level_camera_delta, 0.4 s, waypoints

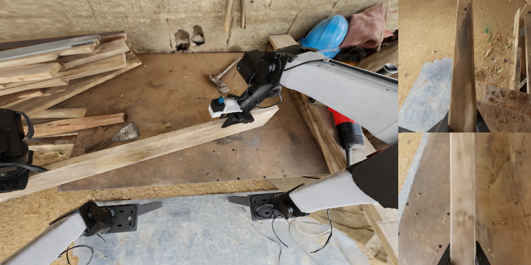R 98 400 232, -50 85 -18, -31 2 95, 22. L -508 390 34, -68 70 -24, -32 1 95, 23. Camera 563, 2 90 43, 100 -3 0

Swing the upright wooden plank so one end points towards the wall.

R426451421504523512478 L400453548506522514477
